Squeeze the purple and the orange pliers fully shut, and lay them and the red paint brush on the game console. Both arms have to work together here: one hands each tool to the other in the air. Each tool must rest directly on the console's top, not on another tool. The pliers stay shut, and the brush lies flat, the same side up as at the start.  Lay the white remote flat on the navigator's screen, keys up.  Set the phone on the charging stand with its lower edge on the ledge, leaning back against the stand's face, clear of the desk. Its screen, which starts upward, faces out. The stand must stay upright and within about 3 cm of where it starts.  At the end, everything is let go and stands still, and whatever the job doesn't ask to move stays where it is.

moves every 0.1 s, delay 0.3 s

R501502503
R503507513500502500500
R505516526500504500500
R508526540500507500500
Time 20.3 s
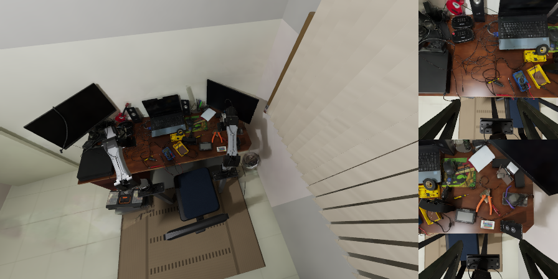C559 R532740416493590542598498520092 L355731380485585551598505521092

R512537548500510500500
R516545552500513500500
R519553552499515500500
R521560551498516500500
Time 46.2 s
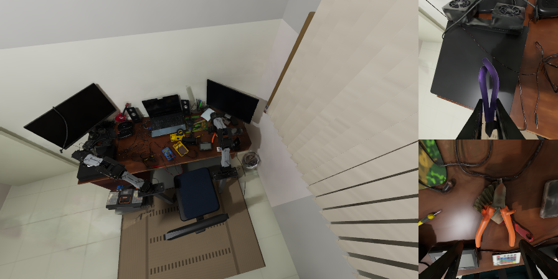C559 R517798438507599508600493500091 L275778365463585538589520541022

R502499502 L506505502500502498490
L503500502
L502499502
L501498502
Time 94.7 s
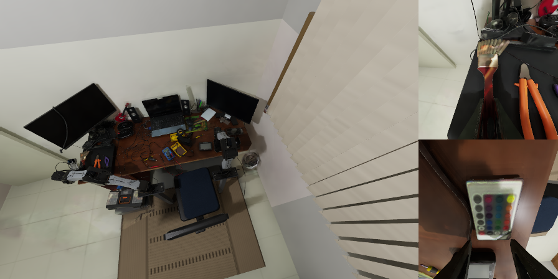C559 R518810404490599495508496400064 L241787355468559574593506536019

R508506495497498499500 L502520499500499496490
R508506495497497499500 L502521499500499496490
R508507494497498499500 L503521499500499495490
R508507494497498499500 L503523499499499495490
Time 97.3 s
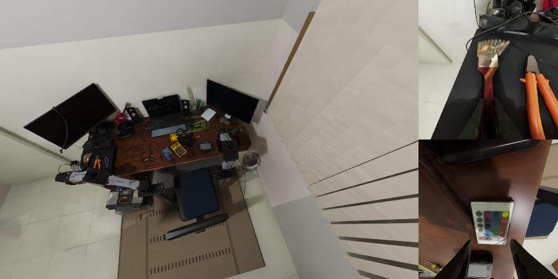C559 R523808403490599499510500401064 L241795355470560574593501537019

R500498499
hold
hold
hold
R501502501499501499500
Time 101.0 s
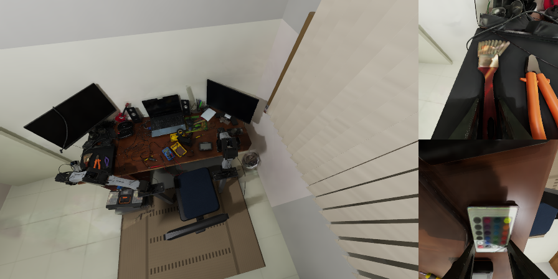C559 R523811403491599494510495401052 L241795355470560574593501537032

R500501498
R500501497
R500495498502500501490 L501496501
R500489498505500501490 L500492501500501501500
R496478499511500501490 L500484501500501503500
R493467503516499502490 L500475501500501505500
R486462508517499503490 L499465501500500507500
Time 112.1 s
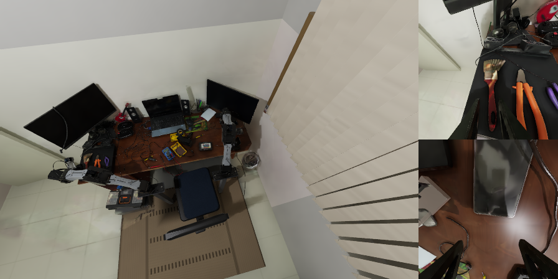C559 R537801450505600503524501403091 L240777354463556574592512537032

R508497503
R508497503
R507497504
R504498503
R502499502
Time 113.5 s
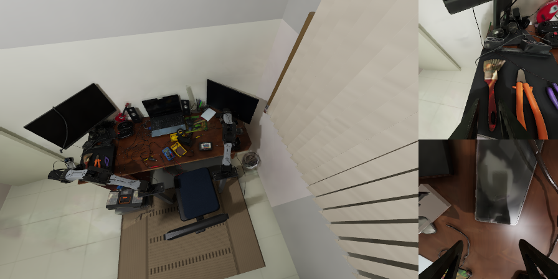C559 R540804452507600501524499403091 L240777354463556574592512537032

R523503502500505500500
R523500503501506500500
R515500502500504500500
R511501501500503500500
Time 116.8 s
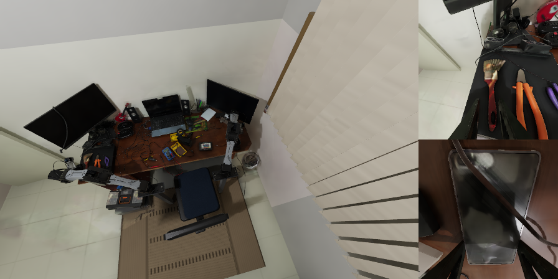C559 R556811453506600495512494401081 L240777354463556574592512537032

R450491490
R452490491500501502490
R458486488501501497490
R463482485502501492490
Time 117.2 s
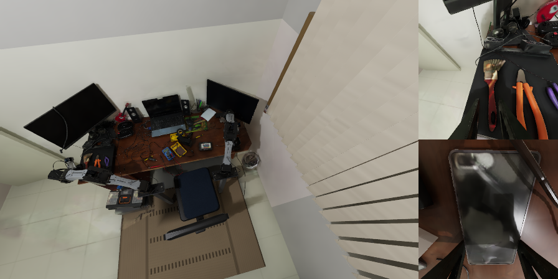C559 R546811452507600494512493401081 L240777354463556574592512537032

R481476481503500485490
R498471480504500479490
R513467480505500475490
R519466480506499473490
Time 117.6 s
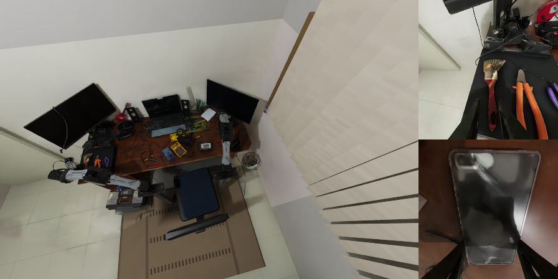C559 R532811450511599494513493401081 L240777354463556574592512537032

R519467480506498472490
R518467480506497472490
R518467480506497472490
R519466480507497471490
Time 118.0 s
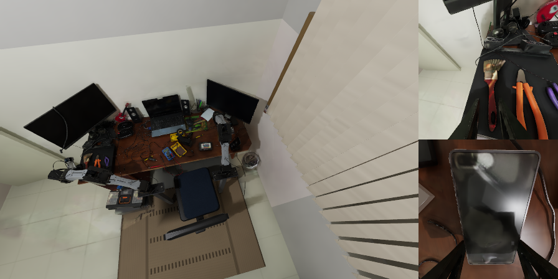C559 R534805446532595497513493401081 L240777354463556574592512537032

R519465481507496471490
R519465481507495471490
R518465482507495472490
R517465483507495472490
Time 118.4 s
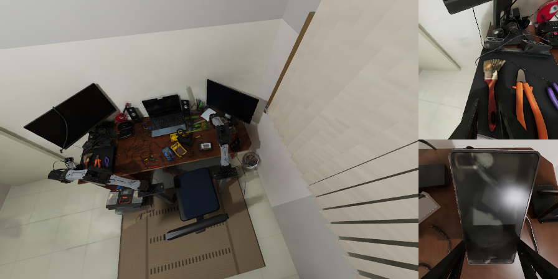C559 R538800441555583502515492401081 L240777354463556574592512537032

R515468486507495476490
R512471488506495480490
R509475491505497486490
R506479494505497491490
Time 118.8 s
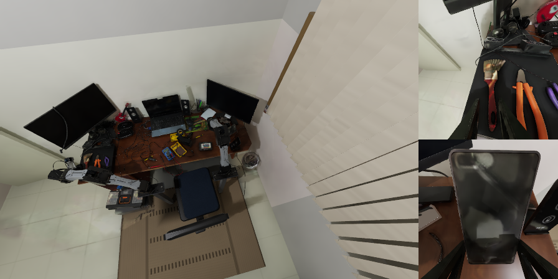C559 R543794436574567508518491402081 L240777354463556574592512537032

R504483494504498494490
R503485494503498495490
R502486494503498496490
R501487494503498497490
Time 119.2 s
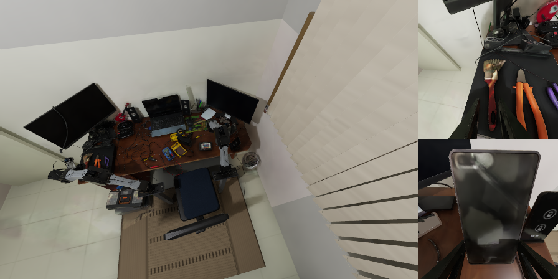C559 R545791435581558511519492402081 L240777354463556574592512537032

R501489496503498497490
R501493498
R501498499
hold
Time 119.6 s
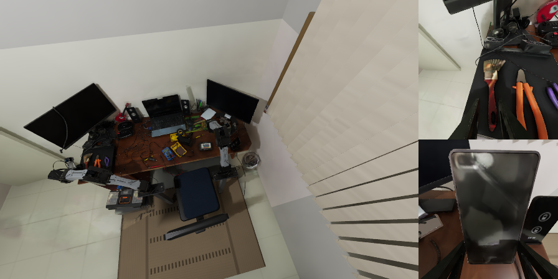C559 R546788434582556513520493402081 L240777354463556574592512537032

hold
hold
hold
R501500494
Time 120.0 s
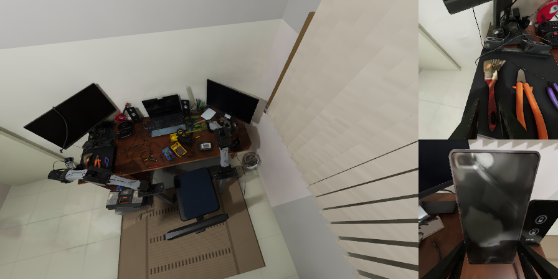C559 R546787434583554514521493402081 L240777354463556574592512537032

R504500489500500499490
R508500480501501497490
R512500474501501496490
R514500469502501495490
R515499467503501494490
R515499468503501494490
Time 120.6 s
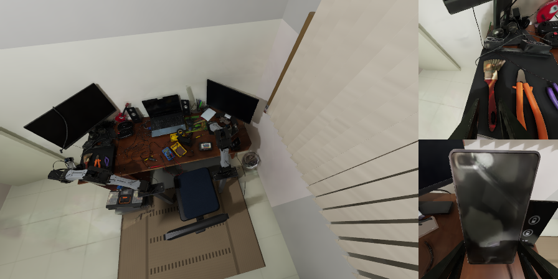C559 R548788429584553513521492402081 L240777354463556574592512537032

R514500472503501494490
R510500479503501496490
R509502484502500496490
R509504488502500496490
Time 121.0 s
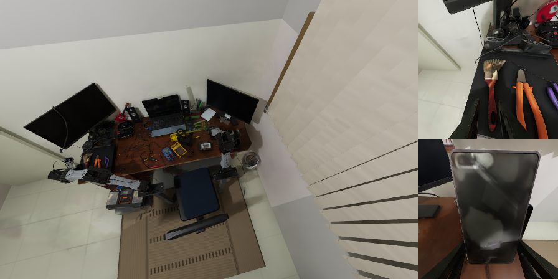C559 R553788417587548514520493402081 L240777354463556574592512537032

R509505489501500496490
R508505490500501496490
R507503493499501497490
R507505496500501497490
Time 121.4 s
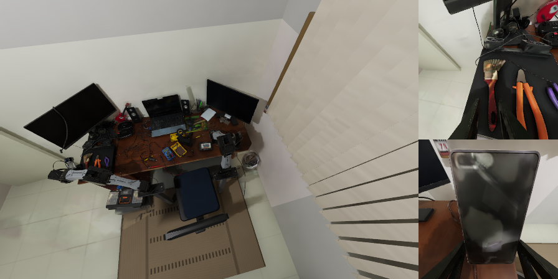C559 R556788411588544515520495402081 L240777354463556574592512537032

R507506498
R507507498499501497490
R507507498498501497490
R507506498497501497490
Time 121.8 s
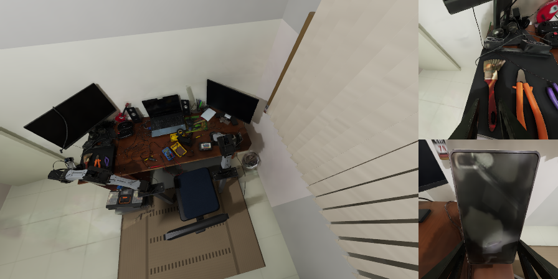C559 R557790409589542517520496402081 L240777354463556574592512537032

R506505498496501498490
R505505498495501498490
R505505498496501498490
R504505498496501498490
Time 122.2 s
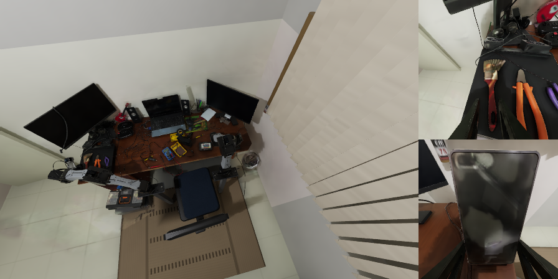C559 R558791409590540518520499402081 L240777354463556574592512537032

R504505498496501499490
R503505498496501499490
R502504499497500499490
R501503500
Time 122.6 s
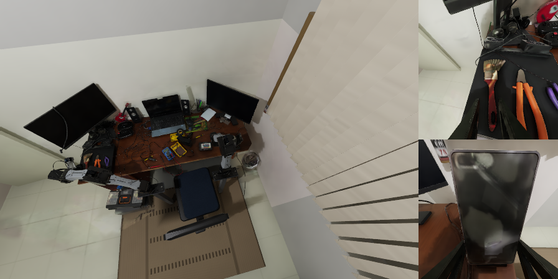C559 R558791409590539517520498402081 L240777354463556574592512537032

hold
hold
hold
R500502499
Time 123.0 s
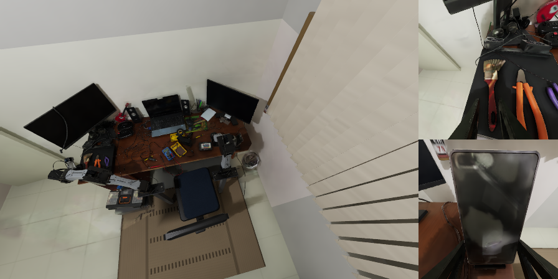C559 R559792409591539516520495402081 L240777354463556574592512537032

R500504500
R500506500
R500507500
R500507499
R500507500
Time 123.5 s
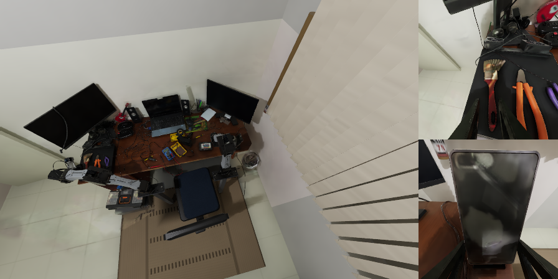C559 R559793409591539516520495402081 L240777354463556574592512537032

R500507500
R500507500
R500505499
R500503499
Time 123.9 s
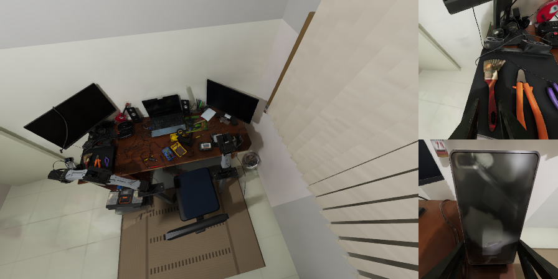C559 R559795409591539516520495402081 L240777354463556574592512537032

hold
hold
hold
R500502500
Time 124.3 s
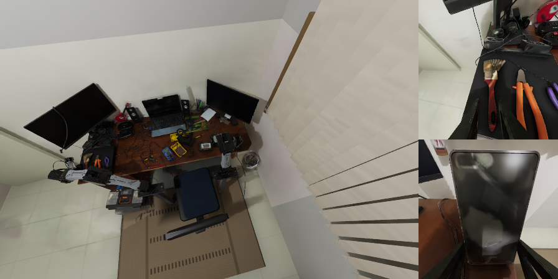C559 R559796409591539516520495402081 L240777354463556574592512537032

R500504500
R500504500
R499504499
R499504499
R499504499
R499504499
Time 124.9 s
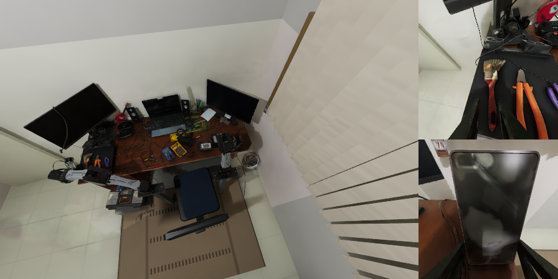C559 R560796409591537517520495402081 L240777354463556574592512537032

R499504499
R499504499
R499504498
R499504499
R499504499
R499504499
R499503499
R499503499499501502514
R499503499499501502512
R499503499499501502510
R500498502
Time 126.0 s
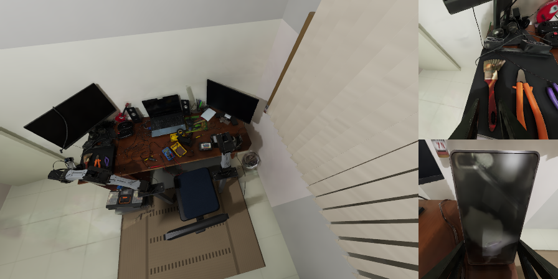C559 R560796409591537517520495402081 L240777354463556574592512537032

R500495502
R500494503
R497491502504498499500
R493488502505496500500
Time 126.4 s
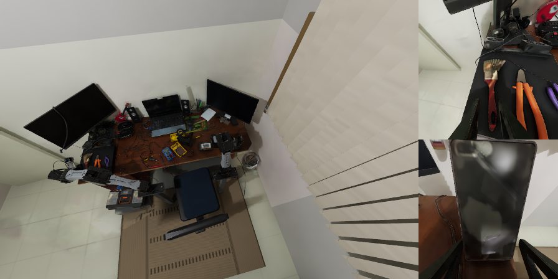C559 R559799408590540515519493402091 L240777354463556574592512537032

R486482500509492501500
R480478498511488502500
R477477496512487503500
R478478496512487503500
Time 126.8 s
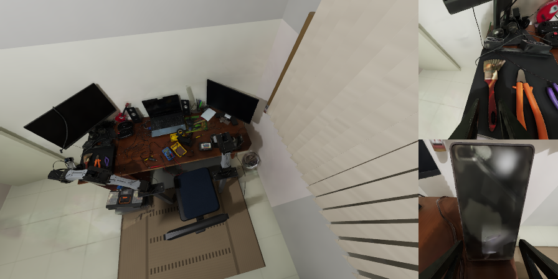C559 R558797409590541517520496402091 L240777354463556574592512537032

R482482496510489503500
R487486496507491502500
R493492497504495500500
R497496497502497499500
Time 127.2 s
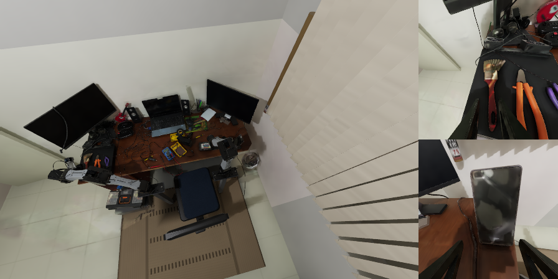C559 R551791409584542534533510406091 L240777354463556574592512537032

R499498497
R499498498
R499497498
R499497498
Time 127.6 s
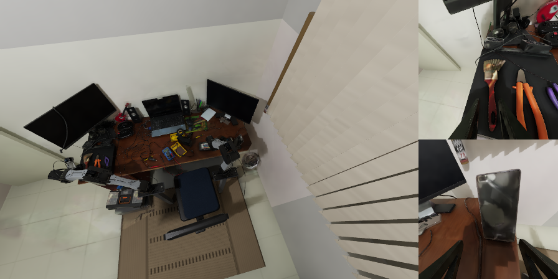C559 R549789408581542540537515408091 L240777354463556574592512537032

R500497499
R500497499
hold
hold
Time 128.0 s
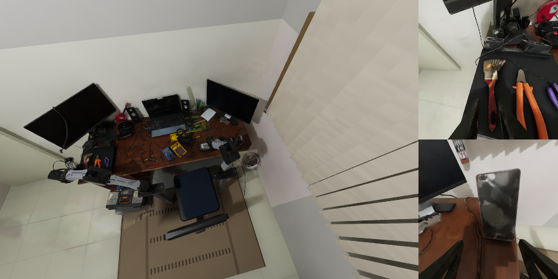C559 R548789408581542541538515409091 L240777354463556574592512537032

hold
hold
hold
hold
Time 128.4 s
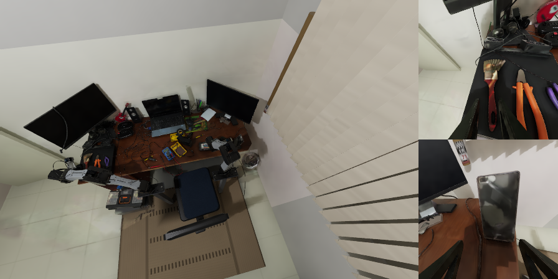C559 R548788408581541541538515409091 L240777354463556574592512537032

hold
hold
hold
hold
